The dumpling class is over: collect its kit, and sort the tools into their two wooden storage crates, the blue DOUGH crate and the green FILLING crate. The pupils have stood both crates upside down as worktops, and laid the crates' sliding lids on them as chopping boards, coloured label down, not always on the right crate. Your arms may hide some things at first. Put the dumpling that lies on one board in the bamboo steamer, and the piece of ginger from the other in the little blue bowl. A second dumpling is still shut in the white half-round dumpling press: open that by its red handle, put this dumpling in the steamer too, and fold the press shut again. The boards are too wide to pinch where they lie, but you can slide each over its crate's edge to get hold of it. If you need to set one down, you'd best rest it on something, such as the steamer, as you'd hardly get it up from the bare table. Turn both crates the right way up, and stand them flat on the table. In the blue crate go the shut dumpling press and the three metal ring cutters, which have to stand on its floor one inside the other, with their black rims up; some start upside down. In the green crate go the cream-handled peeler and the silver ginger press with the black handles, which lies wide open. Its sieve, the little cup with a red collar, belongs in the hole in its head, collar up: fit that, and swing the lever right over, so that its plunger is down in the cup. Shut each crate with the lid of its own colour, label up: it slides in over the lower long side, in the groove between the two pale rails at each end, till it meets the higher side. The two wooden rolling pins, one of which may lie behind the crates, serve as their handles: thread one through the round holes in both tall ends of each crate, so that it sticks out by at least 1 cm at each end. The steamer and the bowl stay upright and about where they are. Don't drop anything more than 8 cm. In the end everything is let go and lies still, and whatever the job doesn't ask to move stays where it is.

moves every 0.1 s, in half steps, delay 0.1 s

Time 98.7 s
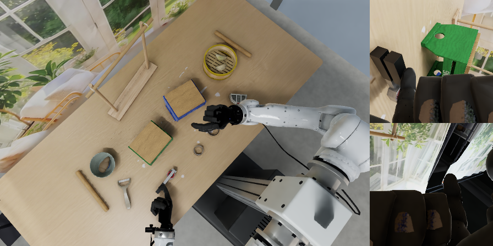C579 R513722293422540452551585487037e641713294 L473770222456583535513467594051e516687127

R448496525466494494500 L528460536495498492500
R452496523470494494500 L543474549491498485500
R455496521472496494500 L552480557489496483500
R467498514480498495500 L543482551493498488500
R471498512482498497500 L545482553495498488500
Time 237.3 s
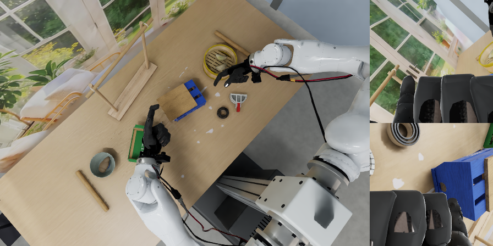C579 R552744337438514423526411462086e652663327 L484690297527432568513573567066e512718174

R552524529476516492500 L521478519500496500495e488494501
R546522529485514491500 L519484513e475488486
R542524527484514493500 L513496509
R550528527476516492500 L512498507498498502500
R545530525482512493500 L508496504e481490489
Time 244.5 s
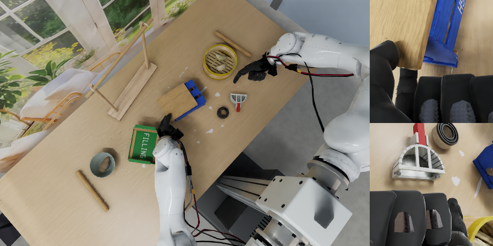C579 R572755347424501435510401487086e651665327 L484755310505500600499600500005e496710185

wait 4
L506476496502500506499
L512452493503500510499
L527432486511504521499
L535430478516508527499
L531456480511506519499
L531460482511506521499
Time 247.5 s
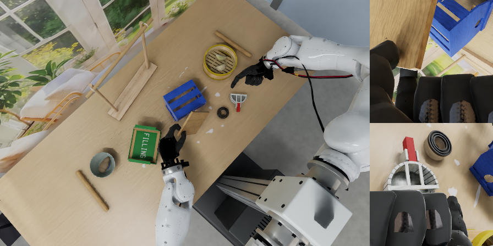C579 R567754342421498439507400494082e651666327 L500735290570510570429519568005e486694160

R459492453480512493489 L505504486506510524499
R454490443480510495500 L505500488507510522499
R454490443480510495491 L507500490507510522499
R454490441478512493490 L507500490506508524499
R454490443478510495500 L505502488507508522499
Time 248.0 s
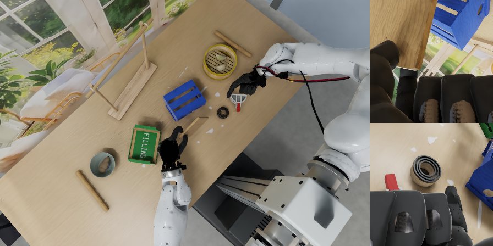C579 R556752330413494451501401512061e650667327 L503735287573522564434499575005e485693160

R454488443480510495491 L505502488505510522499
R454488443480512493491 L505502488507510522499
R456488441480510495500 L507500490507508522499
R454492443476512494494 L509502487506510526499
R454496443470516492493 L511500485508514533499
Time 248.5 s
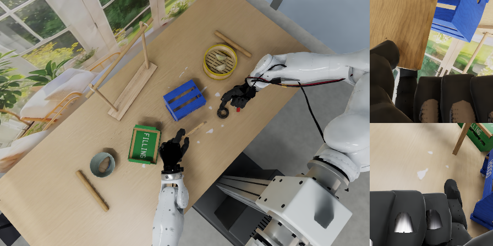C579 R544749317407491463497405531049e648672327 L505736284572536559443481580005e484691159

R459500447469516490492 L509502485510514533499
R469506456471516490495 L509502485510514533499
R474510464471518490495 L509502483508514535499
R476512468469518490500 L509502485508514535499
R480514473471518490500 L511500485510514533499
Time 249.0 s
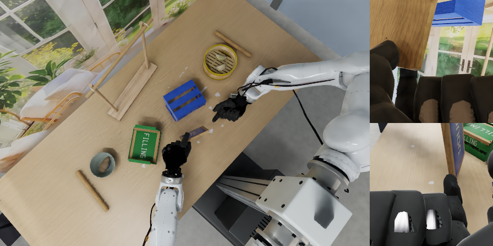C579 R535750306402491482497418557036e644678327 L508737280565554553464460584005e483689159

R483516477473518488500 L511500485510514531499
R493512486482510493500 L505500490505508518499
R493512488484510495494 L504500492505506518499
R493512490480512493494 L509500491507510522499
R493514486482510493500 L511496491507510518499
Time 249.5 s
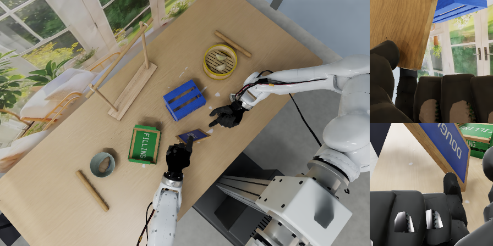C579 R532753302400497497500432573030e642682326 L510738277556565551484448584005e482687158

R497510492490506495500 L506494496503506510499e504500492
R497508492490506495500 L506496494503506510499
R495510492486510495500 L510494493505506514499
R493512490484510495500 L512492493507508516499
R495512490484508493500 L514492493507508514499
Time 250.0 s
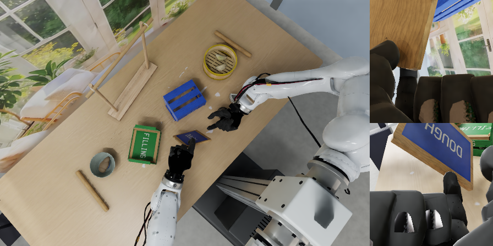C579 R531754300400500504503440580030e641684326 L511739275550570550495445583005e482686157

R496508494492504496500 L510492497503506508499
R500504498 L508492499
L506492500
L506494500
L508494501
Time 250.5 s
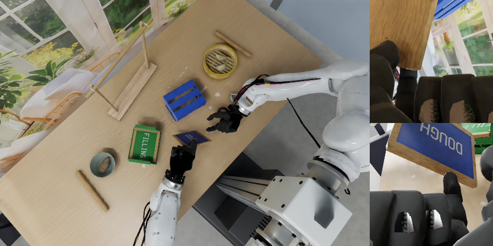C579 R530755299400502506504442582030e640685325 L511738275548572550498443582005e482685157

L506494500
L504498500
hold
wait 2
R510520507497502512500
R517538515495502522500
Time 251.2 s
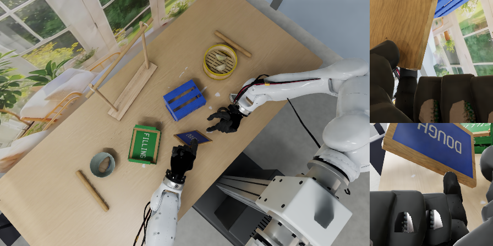C579 R530756300400498506506443582030e640686325 L512738275549571550499443582005e482685157

R518540503493502512500
R509526491494502504500
R498506462496498494500
R494500443497496484500
R483488445497496488500
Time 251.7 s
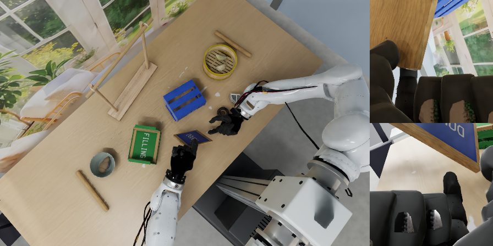C579 R533762295400499506506446584030e639690323 L512738275549571550499443582005e482685157

R478488461499496492500
R469492478
R465494490
R466498498
R482498503
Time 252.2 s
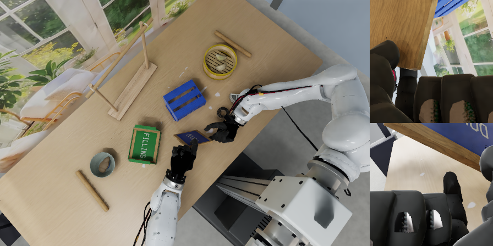C579 R526761289400503504502447585030e636692323 L512738275549571550499443582005e482685157

R484498503
R484500503
R480498501
R482498501
R482498503
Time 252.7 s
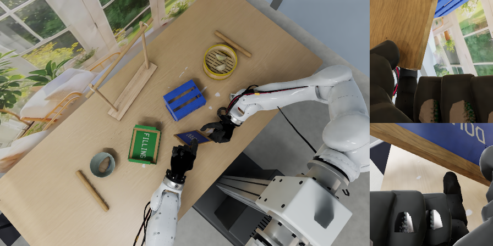C579 R523762289400503504502447585030e633694323 L512738275549571550499443582005e482685157

R482498503
R486498503
R492496501500502500471
R496496504500502500471
R498494500
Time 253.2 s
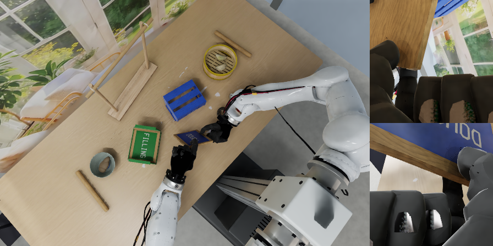C579 R520762289400504505502446584005e631695322 L512738275549571550499443582005e482685157

R498494500
R498494500
R498496500
R498496500
R498496500
R498496500
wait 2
L498500500500500500525
L498500500500500500525
L500500500500500500513
R502506500
R502506500
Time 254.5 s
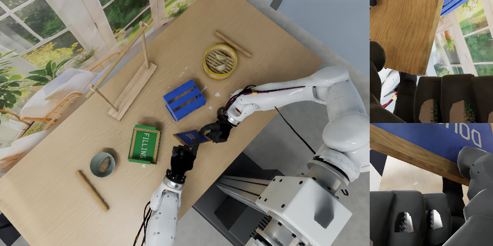C579 R520761289400503505503447585005e631695323 L512738275549571550499443582023e481685157

R502506502
R502504502
L490488493
L485478485
L477462479
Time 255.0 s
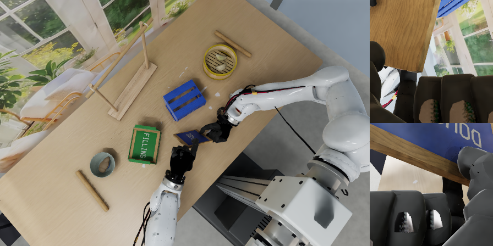C579 R520761289400503505503447584005e632694323 L510737273548572550499444583023e481683155

L477454477
R509476517500508496498 L474450474
R518448533501514492498 L474446474
R521438541502516494498 L485464485
R521440541504516496498 L496482496
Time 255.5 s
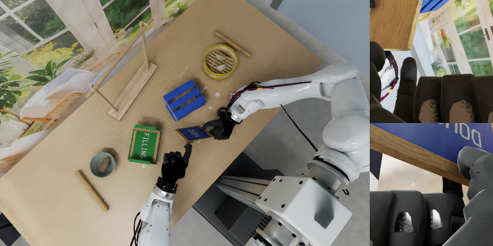C579 R523754295401508514507446584005e637689324 L503727267548572550499443582023e481676149

R523444542504516494498 L504492500
R514462525504510498498 L504494500
R516468529508508499498 L504494500
R527468546510512497498 L504494500
R532464558512514497498 L502496500
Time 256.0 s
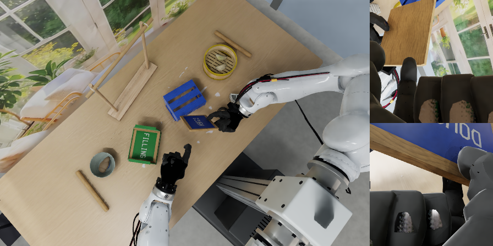C579 R529745305404510526515440579005e645678326 L504726267549572550499443582023e481675149

R520474535508510499498
R522484535510508499498
R531486550514510499498
R538488563518512497498
R524492538510508497498
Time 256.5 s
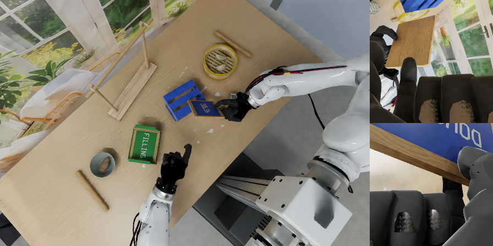C579 R536740318407509536521431570005e652667326 L504726267549571550499443582023e481675149

R524496538512506499498
R533500550518508499498
R542504563520510497498
R528504540512506497498
R527504544512506497498
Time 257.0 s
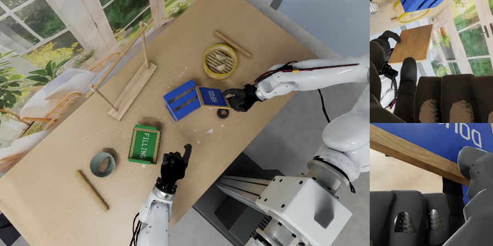C579 R544740330410504543524422558005e656659324 L504726267549571550499443582023e481675149

R535502554518508499498
R544506567522510497498
R530506540512508497498
R529504542512508497498
R535504552516508499498
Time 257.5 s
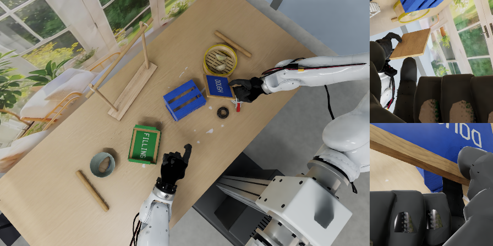C579 R551740341413499549526415546005e658655323 L504726267549571550499443582023e481675149

R542506565520510497498
R529506544514506497498
R527508544514504497498
R533512554518506495498
R540514567520508493498
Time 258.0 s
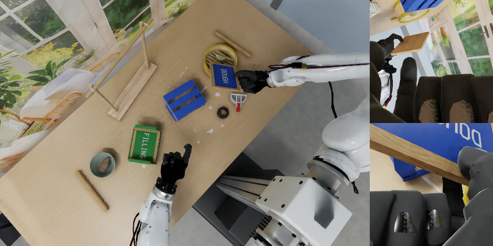C579 R559742355415493553526408530005e659654323 L504726267549571550499443582023e481675149

R527510544512506497498
R525516544512504495498
R527524554517502491498
R532528564521502491498
R521518543514502495498
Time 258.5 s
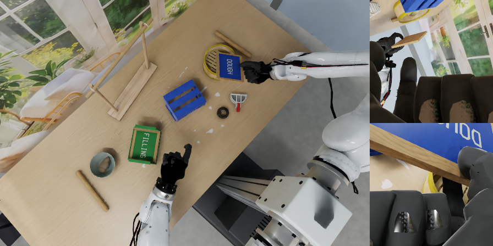C579 R566747369416490554521403514005e658656323 L504726267549571550499443582023e481675149

R519526541513500491498
R517534549515498489498
R519532555515500489498
R515524545513500491498
R510520535508500493498
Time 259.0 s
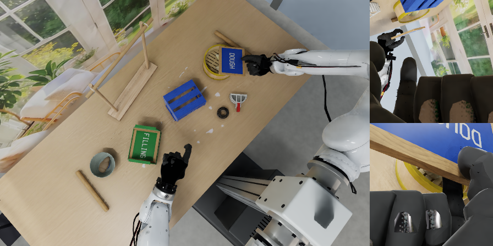C579 R570754379415491552513401504005e656661324 L504726267549571550499443582023e481675149

R506518528506498494498
R504514524506498494498
R505512520506500496498
R503510516504500498498
R503508514504500498498
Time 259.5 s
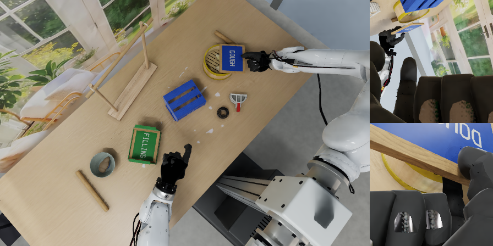C579 R571758384414492550508400499005e654665325 L504726267549571550499443582023e481675149

R505508514504500496498
R503508514504498496498
R503508512e500516496
R501504508e502512494
R504500504
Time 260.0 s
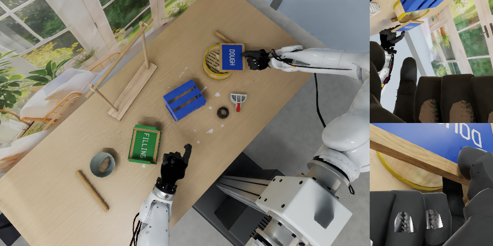C579 R572760386413493549506400497005e653667325 L504726267549571550499443582023e481675149

hold
hold
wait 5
R500510500
R500516500
R500520500500498498498
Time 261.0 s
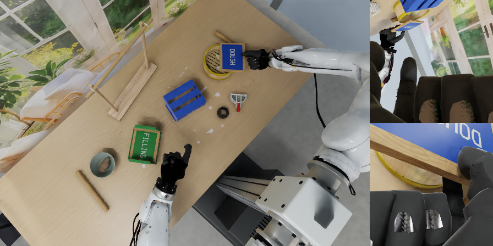C579 R572762387413493549506400497005e653669325 L504726267549571550499443582023e481675149

R502514500
R500512500
R498514500
R498516500
R500514500
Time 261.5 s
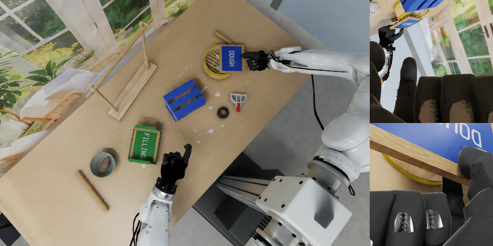C579 R572765387413494548505400497005e652671325 L504726267549571550499443582023e481675149

R500508500
R500504500
hold
hold
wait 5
R500500500500500500528 L477508481492492496500
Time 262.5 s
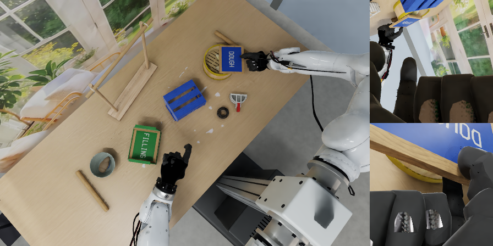C579 R572766387413494548505400497005e652672325 L504726267549571550499443582023e482674147

R500500500500500500528 L456516461486484493500
R510500493500500500515 L447522453482482493500
R523500487 L451522453482482493500
R529504484 L455520455482482493500
R531504478 L457520455482484493500
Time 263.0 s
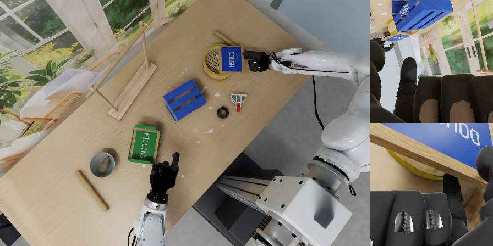C579 R575765385413493548506400496027e653670324 L491730257546575548482455587023e484667142

R538502474 L455522453482484493500
R540502474 L453522455482482493500
R530500472494502500500 L451524453482482493500
R520496467490502499500 L449524451482482493500
R516494467490502499500 L447526453482482493500
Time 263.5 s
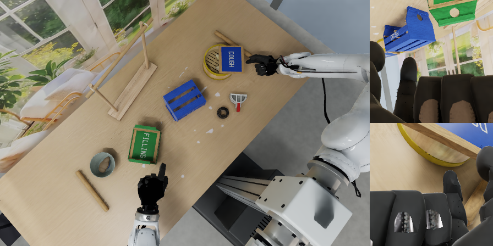C579 R583765379413494549506400499027e656664323 L480734246545578544466469589023e487660137

R511484453480504501509 L443526450480482493500
R504478438472506500509 L443526448480482493500
R501482452480504501505 L456518461486486497500
R495480448480504499508 L477510483494494500500
R492472437474506494508 L490506493
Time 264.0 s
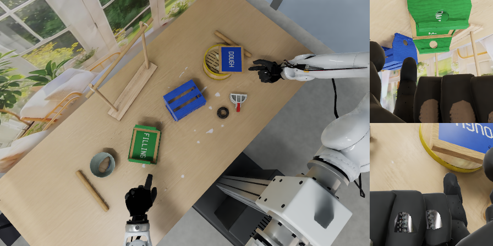C579 R584760368416504555507402517038e659654323 L470738237544580540455482587023e488656134

R487474445478502497500 L492506496
R475468452482500493507 L494504498
R471464450483502485506 L494504498
R461458447485502487500 L494504498
R457460447487502485506 L496504500
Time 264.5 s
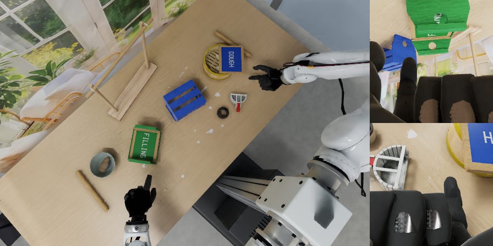C579 R580753355420522556497406533046e660646321 L470738237544581540454482587023e488656134

R453458449487500483506
R449454449489500483500
R464468468493498490500
R458474465494498494505
R454476459495502488505
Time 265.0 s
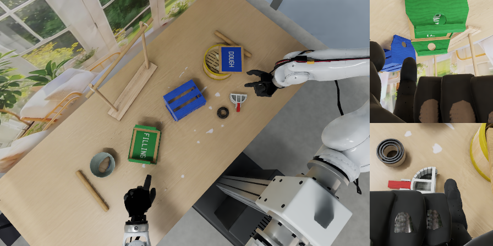C579 R571746346425538555484410542054e659647322 L469738237544581540454482587023e488656134

R441468446495502490500
R458476465
R456484467502502498500
R450490463504506494500
R433486448502504496500
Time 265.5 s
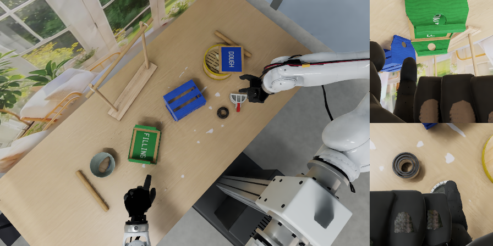C579 R560741336431544558479412543055e655658324 L469738237544581540454482587023e488656134

R456490467
R454496469506502502505
R446506469514506503505
R433508450512504505500
R460506465
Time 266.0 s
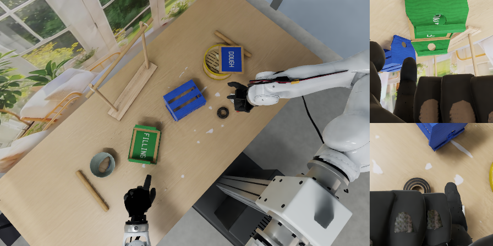C579 R546741328434538565482408535059e645676327 L469738237544581540454482587023e488656134

R460508467506504502500
R448510471514508503500
R435516456514506505500
R460512471508504503500e441516512
R462512470508504501500e435498520
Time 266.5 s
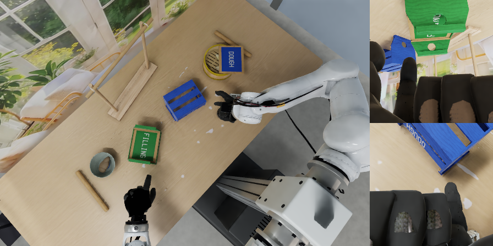C579 R534744320437530571487405528059e629689327 L469738237544581540454482587023e488656134

R451510477516506501500
R448514465512504503500
R461512476510502501500
R469510482510502501500
R473508486508502501500
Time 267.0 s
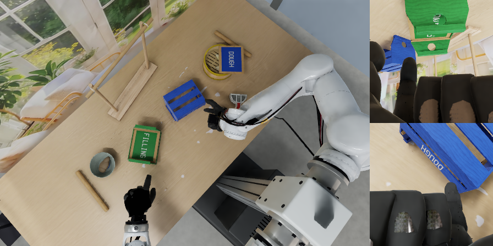C579 R523745315440520577491402518059e611688330 L469738237544581540454482587023e488656134

R479506489506502498500
R485504491506502498500e460486503
R486504493
R488506493504500500500
R488504493
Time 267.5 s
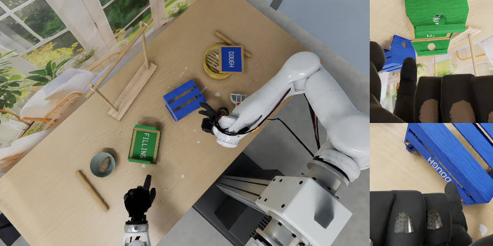C579 R518747312441516579491401514059e601686330 L469738237544581540454482587023e488656134

R489504491502502500500
R490504493
R496504496
Re490492501
Re492492503
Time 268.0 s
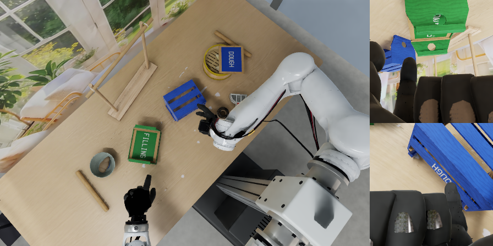C579 R516747311442516580492401513059e597685330 L469738237544581540454482587023e488656134

hold
hold
hold
R500524494
R501548490
R503558488502502498500
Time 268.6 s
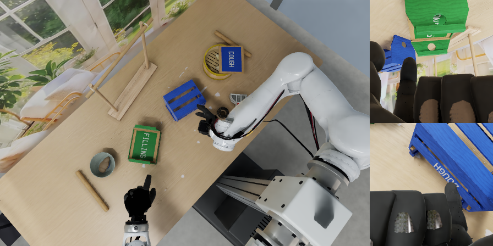C579 R516751310441515580492401513059e597686329 L469738237544581540454482587023e488656134

R505556490
R498540500
R493528510
R485516519
R485508521
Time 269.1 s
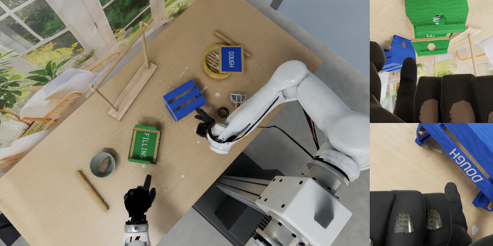C579 R514760311442515580491401512059e596692326 L469738237544581540454482587023e488656134

R487504521
R491502511
R493502510
R491502509
R491502511
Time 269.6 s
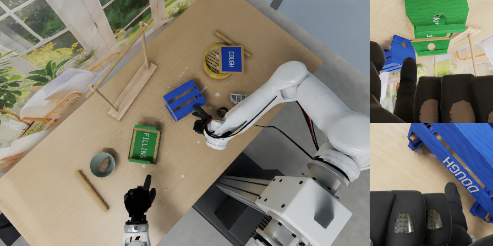C579 R512761315442515580491401512059e596692325 L469738237544581540454482587023e488656134

R491502511
R491502511
R493502510
R498502504498500500464
R500500500498500500464
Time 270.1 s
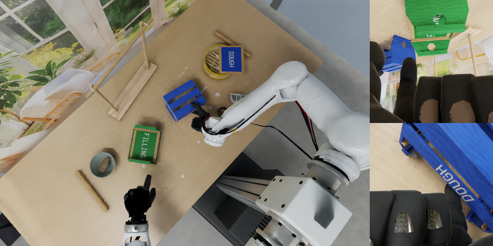C579 R510762317442515580491401512044e596692325 L469738237544581540454482587023e488656134

R500500500500500500485
R500500500500500500485
R500500500500500500485
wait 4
R496478500504498504490
R492456499506498506490
R476456496515494515490
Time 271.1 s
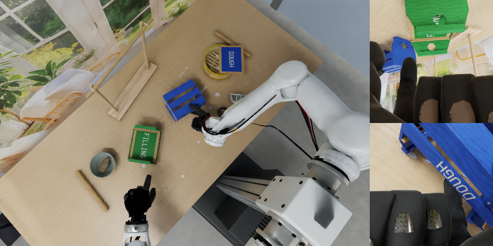C579 R510758317442513580493401510044e595692325 L469738237544581540454482587023e488656134

R464470496525490522490
R463490490529488522490
R462498494529490522490
R466500496529492520490e498544466
R470496500531492520490e506550464
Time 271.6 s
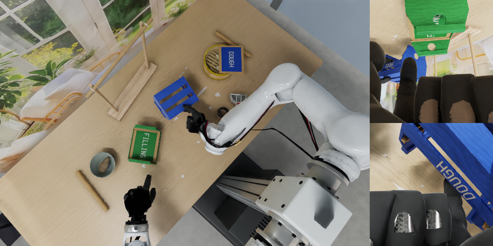C579 R499752316435479573514402484044e591694323 L469738237544581540454482587023e488656134

R480496507529496516490
R481486513531496514490
R487474521534498508490
R494468530536500504490
R496458534538502504490e504510492
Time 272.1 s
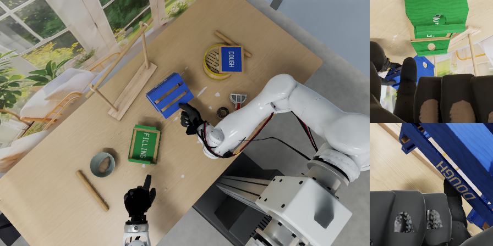C579 R495747320436452560525413457044e591700317 L469738237544581540454482587023e488656134

R498454538538502504490e511514491
R500458538536504502490
R501456540538504502490
R498452532538504502490e519520487 L500498500
R498452528538504502490e531532478 L502496502
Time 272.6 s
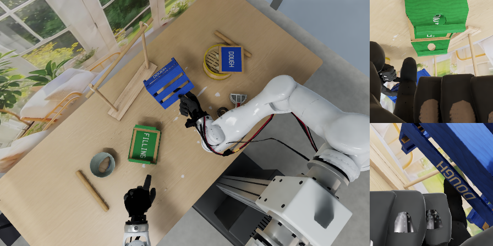C579 R494734328439431539527435429044e593702316 L469738237544581540454482587023e488656134

R508458527536506500490 L502496502
R509456521538506500490 L504494504
R507452510536506500490 L504492504500500498500
R508452503536506500490 L506490506
R510448493536506500490 L506490506
